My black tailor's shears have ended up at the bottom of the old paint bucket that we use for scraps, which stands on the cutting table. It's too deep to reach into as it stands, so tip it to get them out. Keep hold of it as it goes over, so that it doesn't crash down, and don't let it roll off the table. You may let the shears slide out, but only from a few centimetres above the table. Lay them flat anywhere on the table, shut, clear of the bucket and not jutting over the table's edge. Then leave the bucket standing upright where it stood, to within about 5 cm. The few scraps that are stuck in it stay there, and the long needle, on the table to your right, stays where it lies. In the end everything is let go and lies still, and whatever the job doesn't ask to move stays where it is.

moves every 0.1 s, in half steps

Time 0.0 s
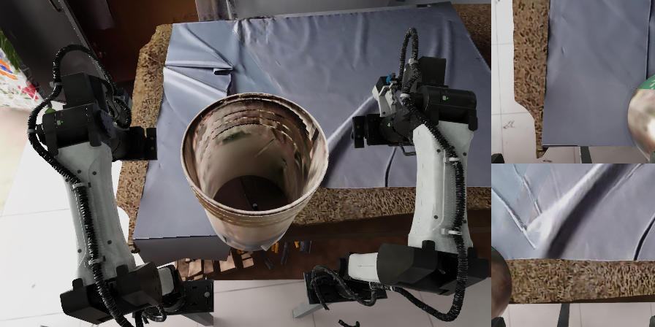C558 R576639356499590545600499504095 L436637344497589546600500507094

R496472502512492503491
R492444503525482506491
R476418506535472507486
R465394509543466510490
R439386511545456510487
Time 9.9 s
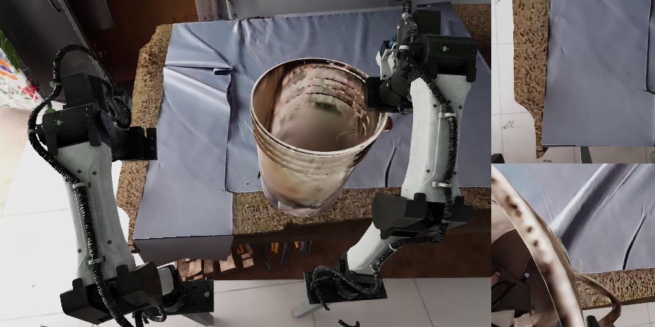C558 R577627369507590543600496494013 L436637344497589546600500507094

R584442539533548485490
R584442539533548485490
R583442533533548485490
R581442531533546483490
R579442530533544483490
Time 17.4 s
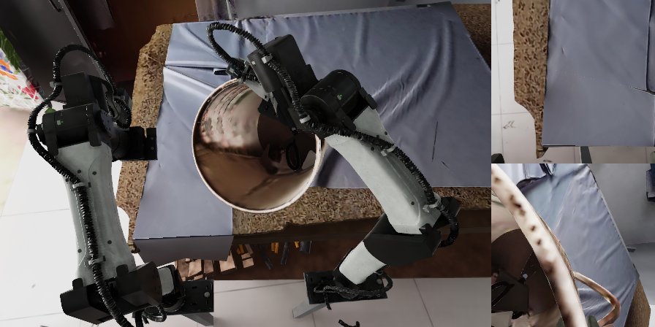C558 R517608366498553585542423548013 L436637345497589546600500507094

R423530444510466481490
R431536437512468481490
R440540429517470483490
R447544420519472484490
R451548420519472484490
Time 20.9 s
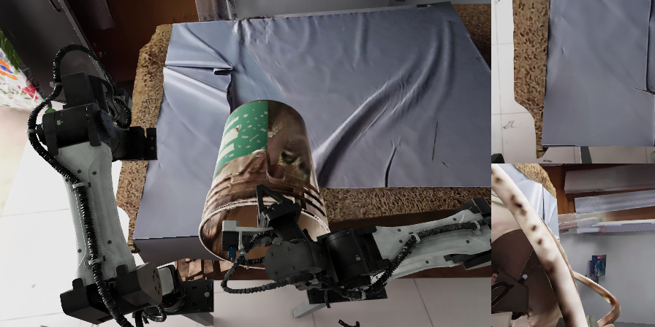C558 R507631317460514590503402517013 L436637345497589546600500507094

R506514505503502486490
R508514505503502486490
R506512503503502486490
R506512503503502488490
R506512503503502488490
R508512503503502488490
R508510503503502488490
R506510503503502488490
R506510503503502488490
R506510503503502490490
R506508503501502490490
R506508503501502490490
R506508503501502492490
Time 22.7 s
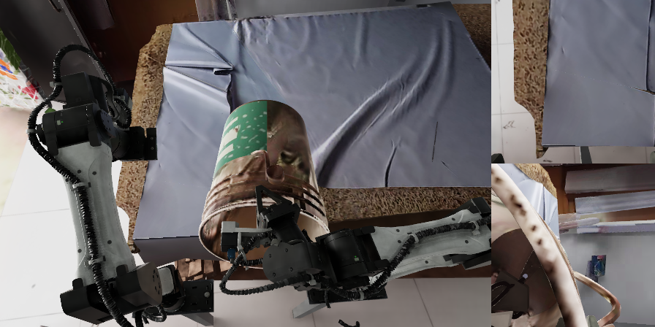C558 R507631317460515590502401517013 L436637345497589546600500507094

R506508503503500492490
R506508501503500492490
R504506502501500494490
R501506512504502496490
R498506522504504496490
R491506541504506500490
R484502553504510506490
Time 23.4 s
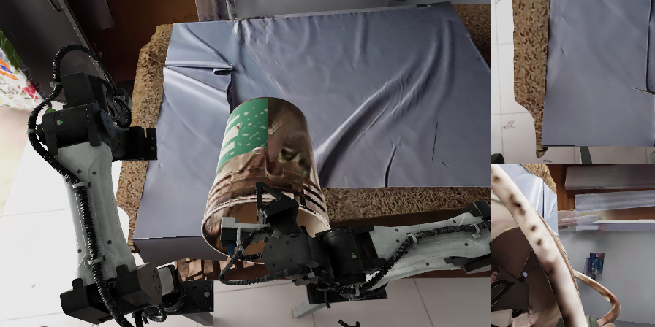C558 R507632320462515591499401516013 L436637345497589546600500507094

R500500500500500500490
R500500500500500500490
R499498486
R497494492499498506490
R496490496497498510490
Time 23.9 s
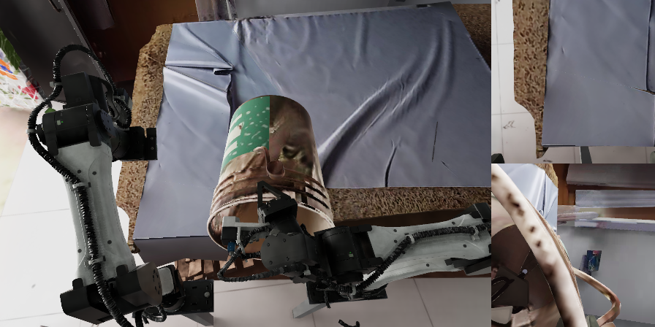C558 R508634321464516592493401514013 L436637345497589546600500507094

R496490496497498510490
R495488506497500512490
R493488517497502514490
R491486533497504518490
R488486547498504522490
R485486555500504524490
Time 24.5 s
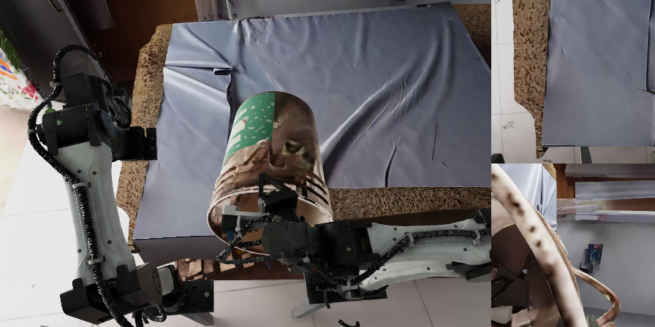C558 R509633327469515594497401515013 L436637345497589546600500507094

R479486556500500524490
R470484555500496526490
R462480553500492528490
R454480552502488530490
R448476550505484534490
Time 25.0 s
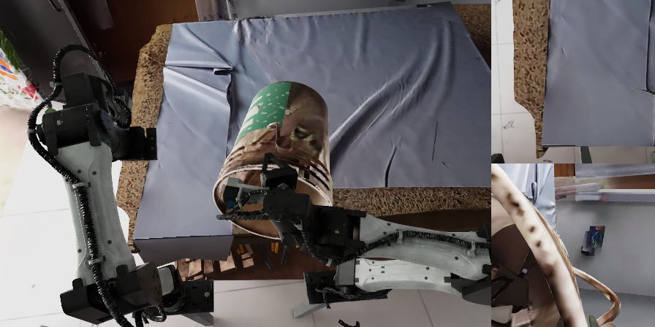C558 R512634340480516597498401516013 L436637345497589546600500507094

R444476553505482536490
R442474557505480538490
R500500500500500500490
R500500500500500500490
R494500478
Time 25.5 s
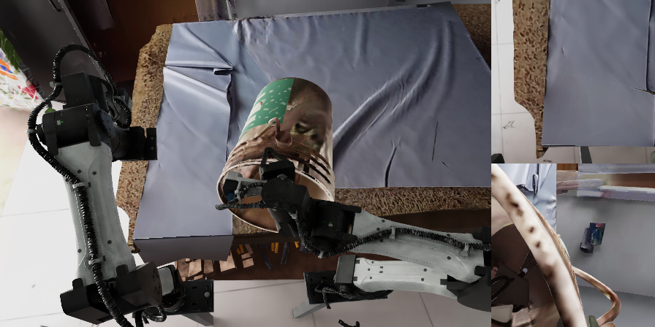C558 R513636343482517597491402516013 L436637345497589546600500507094

R495496488500496506490
R496490494501500512490
R496490496501500512490
R498488504501500514490
R499486514501500518490
R500482528504500522490
R501478542504498526490
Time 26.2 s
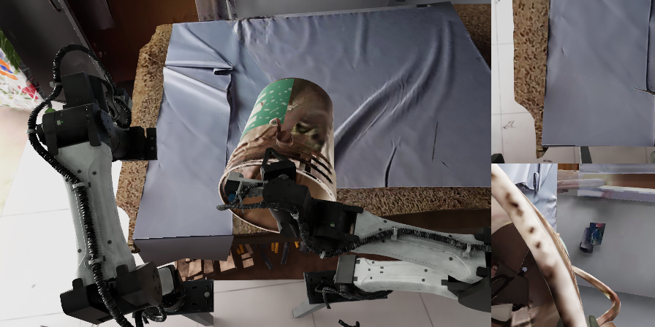C558 R514636344483517597492402516013 L436637345497589546600500507094

R499478556504496530490
R500500500500500500490
R500500500500500500490
R491504485
R491500493
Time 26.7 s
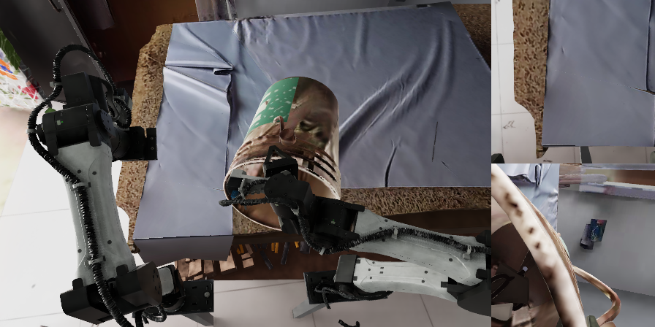C558 R516636345485518597488402517013 L436637345497589546600500507094

R494496497500498506490
R494496499500498506490
R495492506501498510490
R497490516503498514490
R500486530503498518490
R502482546504498524490
R499480558506496528490
R493478565509492531490
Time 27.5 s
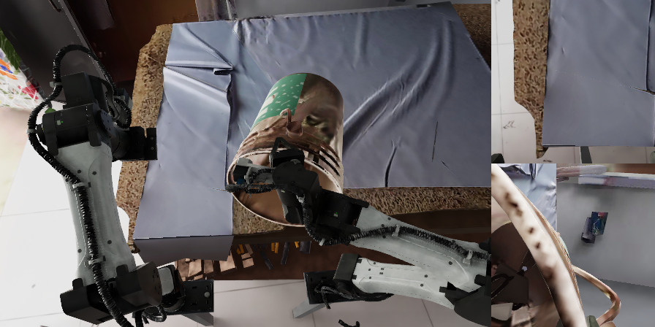C558 R520635351489518598493402517013 L436637345497589546600500507094

R485480567509488531490
R476480568509484531490
R467480567511480533490
R500500500500500500490
R500500500500500500490
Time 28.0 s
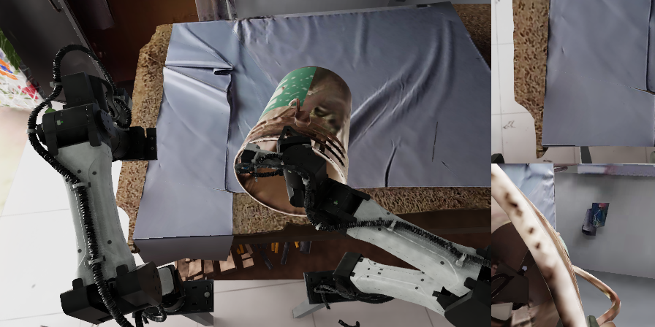C558 R524635358494518598494402517013 L436637345497589546600500507094

R488502481
R489498491
R494492497503498508490
R494492497503498508490
R494472499513500513490
R494450502524502518490
R494446502528502518490
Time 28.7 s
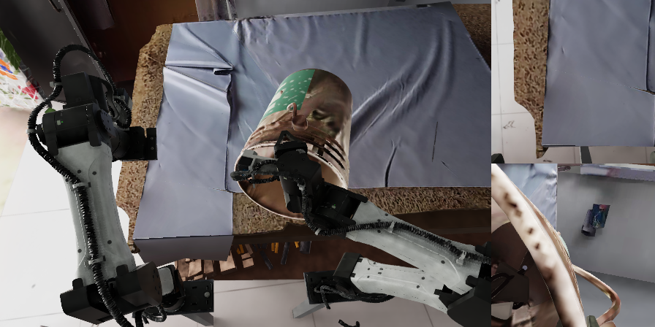C558 R523637356494518598489402517013 L436637345497589546600500507094

R494442502530504520490
R494438502532502519490
R496432504536504521490
R497430506536504521490
R497428506536504523490
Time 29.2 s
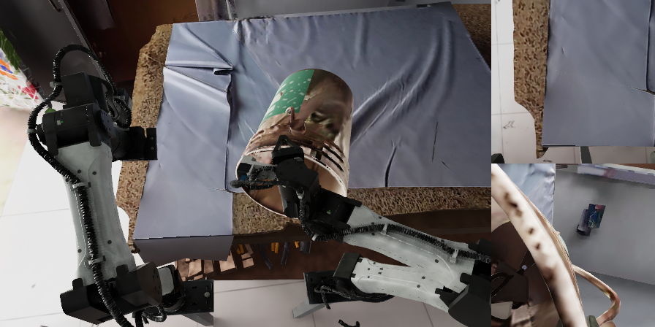C558 R522640355494515599485402514013 L436637345497589546600500507094

R497428506532504523490
R497428506530502524490
R497430506526502524490
R497434506524502522490
R495440506524502522490
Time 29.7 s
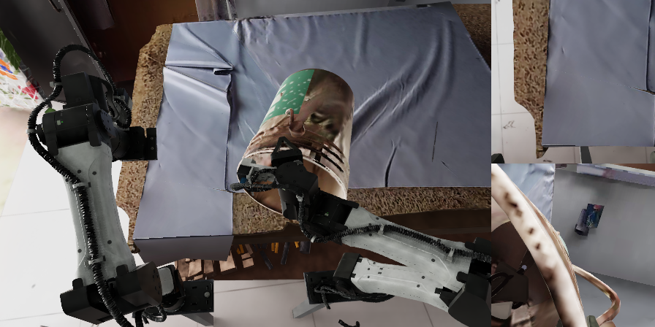C558 R522641355494514599483402513013 L436637345497589546600500507094

R495444506522502520490
R495446506522502518490
R495444506522502520490
R495444506522502520490
R495444506522502520490
R495444506522502520490
R495444506522502520490
R495444506522502520490
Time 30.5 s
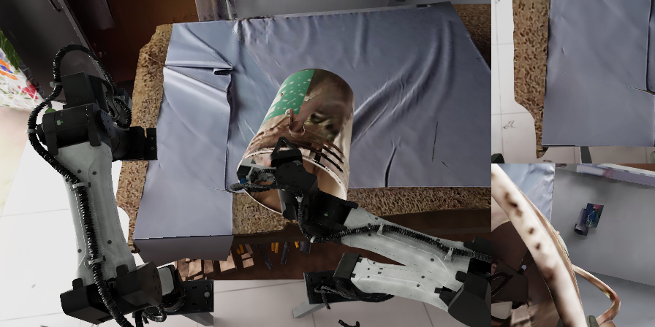C558 R522642356495514599482402513013 L436637345497589546600500507094

R495444506520500520490
R494444504520500520490
R494444504520498522490
R494446504518498523490
R494446502518498523490
